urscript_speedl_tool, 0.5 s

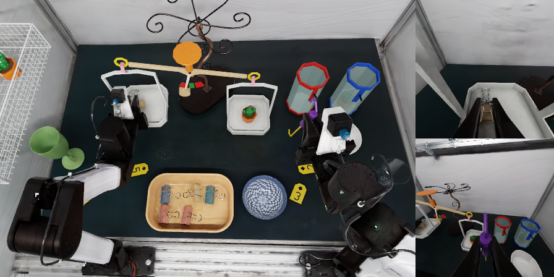R 184 556 275, -13 9 99, 99 0 13, 14. L -272 729 439, -1 20 98, 100 0 1, 17. Camera 876, -6 92 39, 100 7 0

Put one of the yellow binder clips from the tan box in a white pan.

speedl(in_tool([0.000, 0.000, 0.000, 0.00, 0.00, 0.00]), a=5) # right
rq_move(255) # right
speedl(in_tool([0.001, -0.002, 0.001, -0.01, -0.01, 0.00]), a=5) # left
rq_move(165) # left
